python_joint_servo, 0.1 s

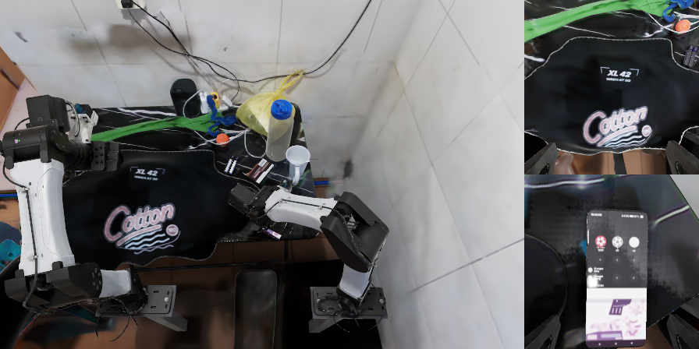R joints 54 101 63 -49 25 83, 240 -92 57, 36 -22 -91, -49 -87 2, 95. L joints 14 77 98 -83 7 10, 275 349 316, 47 0 -88, 3 -100 1, 95. Camera -161 -41 976, 52 -1 -86, 1 -100 2
right.servo_j([0.941, 1.769, 1.097, -0.861, 0.439, 1.443])
right.gripper.move(0.095)
left.servo_j([0.245, 1.340, 1.703, -1.457, 0.114, 0.179])
left.gripper.move(0.095)

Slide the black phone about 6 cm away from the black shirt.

right.servo_j([0.908, 1.784, 1.051, -0.785, 0.431, 1.418])
